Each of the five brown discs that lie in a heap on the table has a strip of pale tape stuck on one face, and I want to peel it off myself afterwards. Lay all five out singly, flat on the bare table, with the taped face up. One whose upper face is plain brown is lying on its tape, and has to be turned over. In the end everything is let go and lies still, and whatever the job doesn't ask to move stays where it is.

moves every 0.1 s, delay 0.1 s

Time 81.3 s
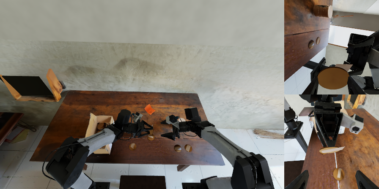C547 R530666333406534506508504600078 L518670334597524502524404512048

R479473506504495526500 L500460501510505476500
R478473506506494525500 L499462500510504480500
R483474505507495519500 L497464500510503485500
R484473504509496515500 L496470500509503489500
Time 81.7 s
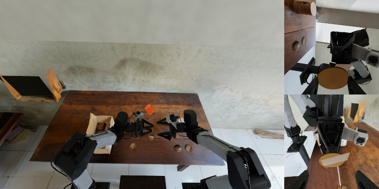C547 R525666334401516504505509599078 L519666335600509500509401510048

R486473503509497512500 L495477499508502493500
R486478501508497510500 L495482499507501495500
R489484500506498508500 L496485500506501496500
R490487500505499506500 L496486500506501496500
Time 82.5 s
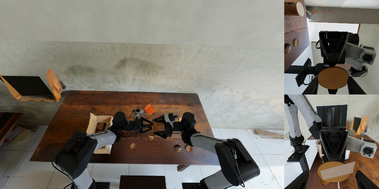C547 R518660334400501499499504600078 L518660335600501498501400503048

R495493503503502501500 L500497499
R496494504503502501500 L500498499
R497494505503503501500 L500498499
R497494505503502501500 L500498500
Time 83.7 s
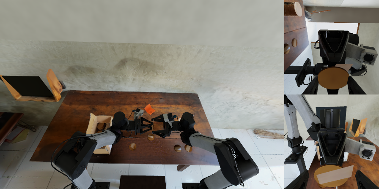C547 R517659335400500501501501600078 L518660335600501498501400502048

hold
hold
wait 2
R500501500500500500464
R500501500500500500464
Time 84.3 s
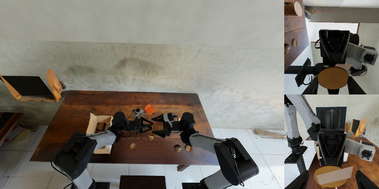C547 R517659335400500501501501600069 L518660335600501498501400502048

R500500500500500500481
R500500500500500500494
R500500500500500500494
R500500500500500500494
R500500500500500500504
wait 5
L500500499500501501525
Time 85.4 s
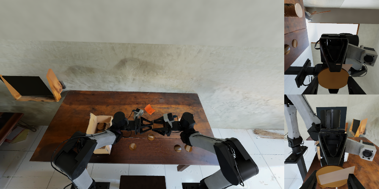C547 R517659335400500500500501600048 L518660335600501499501400503048

L500500499500501501525
L500499500500500500515
L500498500
L500498501
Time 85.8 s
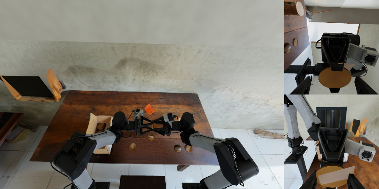C547 R517659335400500500500501600048 L518660335600502499502400504072

L500498501
R504500500 L498498501
R507500500 L496498501
R513502499499501494500 L494498501501500501500
R517504498499500489500 L491498501501500503500
R519507496499500482500 L489499501501500505500
R518511491499499477500 L489501502501500507500
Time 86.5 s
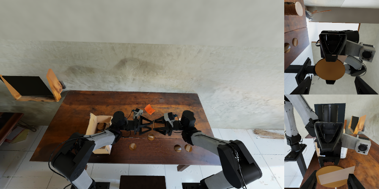C547 R520658337400508503503499600048 L516659334600503499503400502072

R516527484495499473500 L489502502500500508500
R518540480492500469500 L489502503500500509500
R521549476492501467500 L486500504500500509500
R523550474493500467500 L484499503500500509500
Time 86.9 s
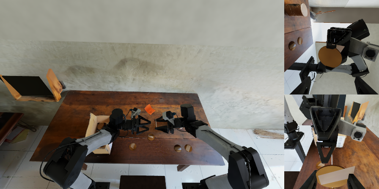C547 R522662337404528504504498600048 L513658334600509499509400502072

R525552473494500468500 L481498503499501509500
R525550475495499469500 L480499501499501509500
R518535479496498478500 L485500500498501507500
R518535480497498479500 L484501498498502507500
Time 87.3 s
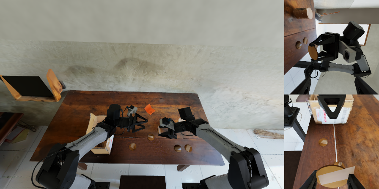C547 R530677332419558504506500600048 L507656336598517500517402501072

R519538480497499477500 L483500498498502507500
R515532481496499482500 L485498500499502506500
R517538478495499479500 L483496499499502506500
R521542477494500477500 L481495497499502506500
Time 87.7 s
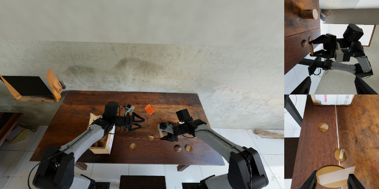C547 R533684331429571506506498600048 L504655336597523500523403501072

R522547476494500473500 L478494497498502507500
R524548475493500471500 L476493496498502508500
R523544477493501470500 L478494494498502508500
R524540479493502470500 L479497493498502508500
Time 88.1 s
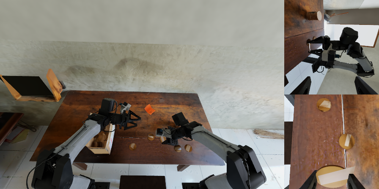C547 R537696327451587505505497600048 L497651337595530501530405499072

R523537480493503469500 L481501493496502508500
R523533482493504470500 L483502495496502509500
R519523485495503477500 L488504497496501507500
R517517489496503481500 L490508498496501507500
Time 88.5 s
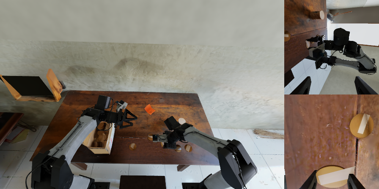C547 R541707324477597503505498600048 L492648336593536500536407497072

R513512492497503485500 L491511499495500507500
R511513491496503486500 L492508501495500506500
R510512490496502487500 L493506503496500505500
R509508490496502490500 L494507503496500504500
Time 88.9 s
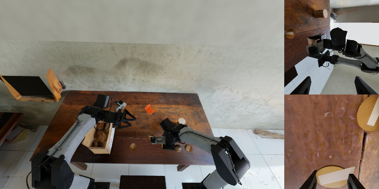C547 R542710324489599505506496600048 L490649334592540499540408498072

R508507490496502492500 L494507503496499505500
R508507490495502492500 L493507503496499505500
R507508490495501492500 L494506503496499505500
R507507489495501494500 L494506503496499505500
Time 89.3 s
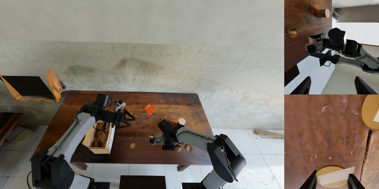C547 R543713324495600505507495600048 L489649334590543499543410498072

R507505489495500495500 L495507503496499504500
R507503489496500497500 L496507504496500504500
R506503489495500497500 L496507504496500503500
R506503488495500497500 L497506504496500502500
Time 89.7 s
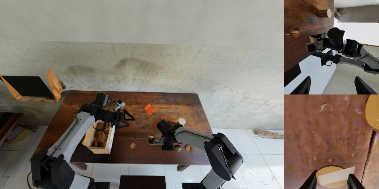C547 R543713324496600505507495600048 L489649334589545499545411498072

R506503488495500497500 L497506503496499502500
R505502489495500497500 L498505503496499501500
R505502489496500498500 L499503502
R504502491496500498500
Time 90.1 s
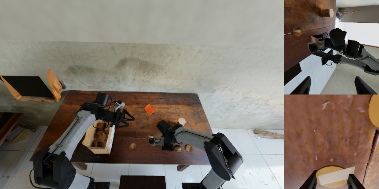C547 R543714323497600503507497600048 L488650335589546498546411501072

R503501494
R503501496
R501501497
hold
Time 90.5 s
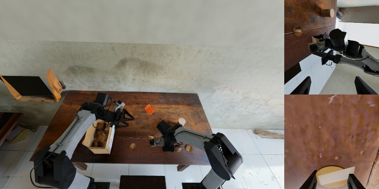C547 R544714322499600501507499600048 L488650335589546498546411502072

hold
R501501500500500500522
R501501500500500500522
R501501500500500500515
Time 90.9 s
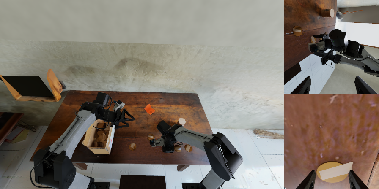C547 R544714322499600501507499600069 L488650335589546498546411502072

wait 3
R499492503503500502500
R496483506506500504500
R495472509509500506500
R493461511510500507500
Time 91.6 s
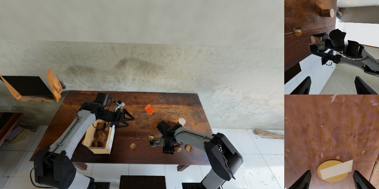C547 R544713322498600502507498600070 L488650335589546498546411502072

R497447505505500503500
R501437499498500499500
R502440498496500497500
R505448493495500496500
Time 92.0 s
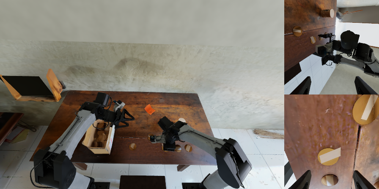C547 R543699324496600506507495600070 L488650335589546498546411501072

R509469488495500496500
R508481488496500497500
R505488493
R501488498
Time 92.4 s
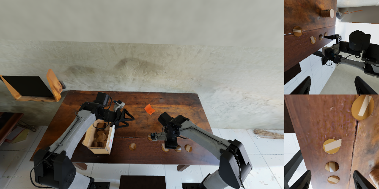C547 R544692321500600499507501600070 L488650335589546498546411502072

R499488501
R498488502503500502500
R497488503503500502500
R498491503503500502500
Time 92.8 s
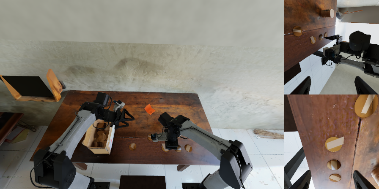C547 R545690321500600500507500600070 L488650335589546498546411502072

R498495502
hold
hold
hold
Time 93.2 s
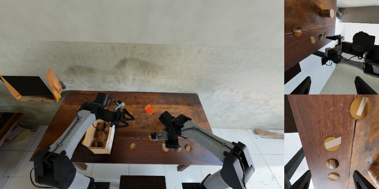C547 R544689322499600501507499600070 L488650335589546498546411502072

hold
hold
hold
hold
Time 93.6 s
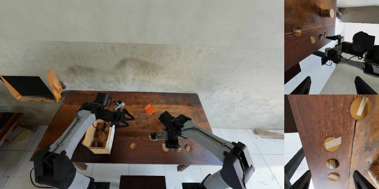C547 R544689322499600501507499600070 L488650335589546498546411502072

hold
hold
hold
hold
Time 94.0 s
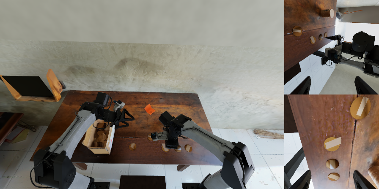C547 R544689322499600501507499600070 L488650335589546498546411502072

hold
hold
hold
hold
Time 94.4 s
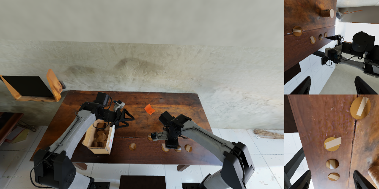C547 R544689322499600501507499600070 L488650335589546498546411502072

done
